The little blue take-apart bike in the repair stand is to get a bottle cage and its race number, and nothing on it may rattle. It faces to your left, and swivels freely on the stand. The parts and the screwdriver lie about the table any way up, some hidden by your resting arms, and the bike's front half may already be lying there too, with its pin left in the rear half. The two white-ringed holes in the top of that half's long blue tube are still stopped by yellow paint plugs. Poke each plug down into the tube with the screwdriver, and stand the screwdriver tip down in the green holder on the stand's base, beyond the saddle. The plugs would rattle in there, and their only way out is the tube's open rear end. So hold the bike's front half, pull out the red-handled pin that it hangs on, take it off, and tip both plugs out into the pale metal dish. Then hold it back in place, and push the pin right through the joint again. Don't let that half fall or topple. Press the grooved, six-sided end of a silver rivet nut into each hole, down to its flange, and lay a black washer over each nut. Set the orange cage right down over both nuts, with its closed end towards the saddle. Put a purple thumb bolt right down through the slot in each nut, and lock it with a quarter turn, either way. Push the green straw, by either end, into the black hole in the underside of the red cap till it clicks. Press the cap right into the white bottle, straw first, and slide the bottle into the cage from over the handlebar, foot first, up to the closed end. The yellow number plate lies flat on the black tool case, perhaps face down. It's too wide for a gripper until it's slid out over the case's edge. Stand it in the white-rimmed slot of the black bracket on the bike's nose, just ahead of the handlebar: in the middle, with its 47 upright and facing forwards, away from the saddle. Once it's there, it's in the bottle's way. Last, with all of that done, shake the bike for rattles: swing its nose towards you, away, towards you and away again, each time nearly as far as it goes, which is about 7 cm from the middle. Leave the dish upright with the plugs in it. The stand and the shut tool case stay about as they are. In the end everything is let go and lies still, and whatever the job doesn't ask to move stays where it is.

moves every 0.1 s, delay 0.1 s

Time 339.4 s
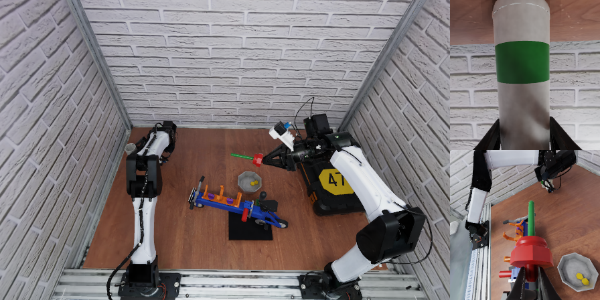C551 R536652361412546510529537588014 L397697405407537505495500400047

R533474471503512508490 L544472496525497485490
R524463456505509510490 L555473495531497482490
R516472447502506512490 L558474495535496481490
R515485446498506512490 L555477493536494480490
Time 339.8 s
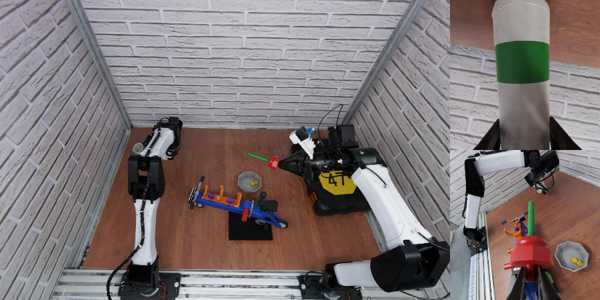C551 R546645348411540523539536585013 L413695404417554514500525403047

R518514459490510510490 L553481498537491480490
R520533472484513507490 L555484501537489479490
R514528488487509505490 L559486504537488478490
R507513498492505503490 L561486504537487478490
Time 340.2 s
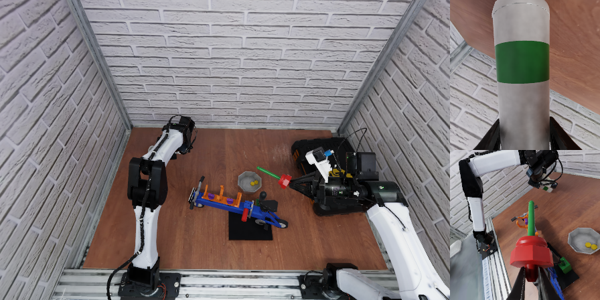C551 R553653335412538530546548574013 L431695402431567527517551416047

R501498503498501503490 L561484505538486477490
R500496503 L560481505538484476490
R500496503 L558479507538483474490
R500496503 L557477508537483473490
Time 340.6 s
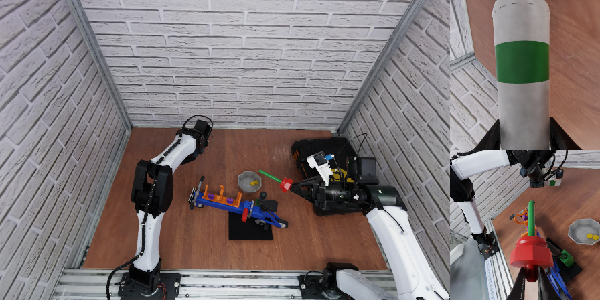C551 R553653335412537530547550573014 L452696402445574540542565436047

R500497502 L555477508537483472490
R500498502 L555476509536482471490
R500498501 L554473509536482470490
L553470510536482468490
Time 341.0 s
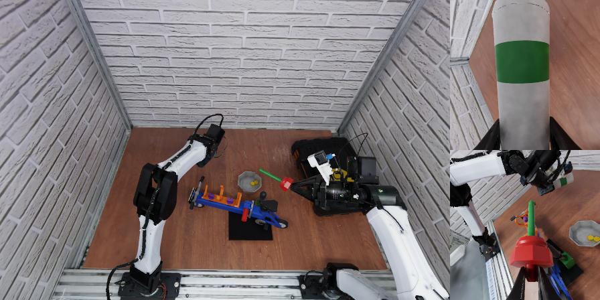C551 R553653336412536530545551573014 L470696401461575553568563462047

L549467509535483467490
L547463509534483466490
L545460510534483464490
L544458509534484463490
